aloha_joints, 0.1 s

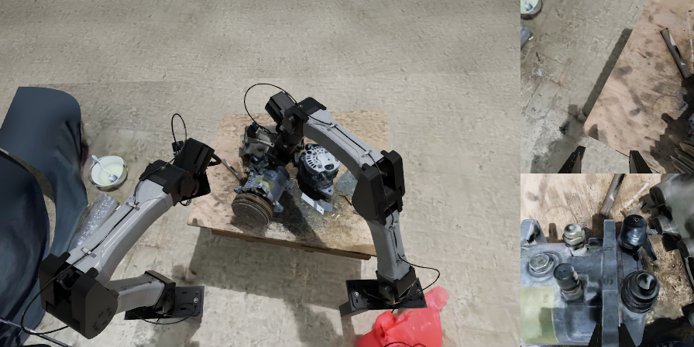R joints 34 127 120 -72 -14 -27, 369 -8 144, 2 31 -95, 89 -44 -12, 12. L joints -28 73 63 -58 -20 -39, 274 228 184, 47 13 -87, 26 -96 -1, 35. Camera -122 48 901, 51 -2 -86, -4 -100 0
[-0.493, 1.272, 1.099, -1.018, -0.346, -0.688, 0.38, 0.599, 2.213, 2.101, -1.259, -0.249, -0.465, 0.13]

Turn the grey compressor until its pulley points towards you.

[-0.486, 1.271, 1.124, -1.018, -0.364, -0.662, 0.39, 0.611, 2.274, 2.253, -1.305, -0.388, -0.665, 0.00]
